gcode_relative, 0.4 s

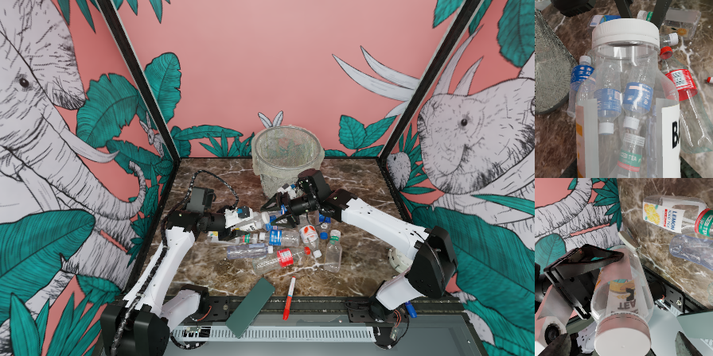R 233 67 247, -8 89 -44, -16 -45 -88, 74. L 225 153 204, 27 -73 -63, -96 -18 -20, 56. Camera -134 71 877, 65 0 -76, 0 -100 0

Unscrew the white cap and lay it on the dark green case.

T1 G91 G1 X0.2 Y-0.4 Z0.4 A0.0 B0.0 C0.0 S33.0
T2 G91 G1 X0.0 Y0.0 Z0.0 A0.0 B0.0 C0.0 S15.6
